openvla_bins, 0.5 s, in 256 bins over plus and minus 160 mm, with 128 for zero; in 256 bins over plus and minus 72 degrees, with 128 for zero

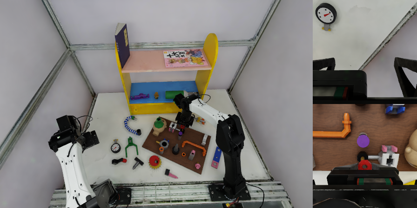R 169 140 913, 0 63 78, -91 -32 26, 27. L -352 199 705, -21 33 92, -87 37 -33, 93. Camera 877, -2 -65 -76

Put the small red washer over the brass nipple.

128 128 128 128 128 128 45 128 128 128 128 128 128 255
